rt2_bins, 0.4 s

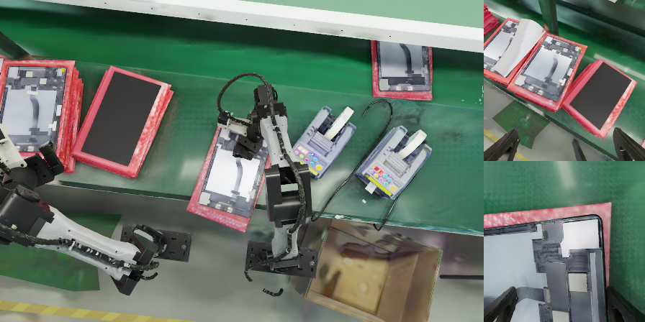R 331 -27 27, -16 42 -89, 94 -23 -27, 89. L 172 406 384, 62 35 -71, 50 -87 0, 93. Camera 74 -61 1219, 17 2 -99, 12 -99 0

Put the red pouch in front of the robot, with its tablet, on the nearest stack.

0 139 129 128 127 129 127 14 128 128 128 128 128 128 0
